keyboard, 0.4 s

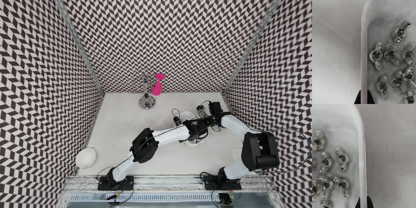R 292 789 460, -34 88 34, 89 19 41, 4. L 159 787 390, -8 86 50, 88 -17 44, 4. Camera 885, -1 78 63, 100 1 0

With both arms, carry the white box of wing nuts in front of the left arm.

R> a1 x4 L> d1 s2 x4
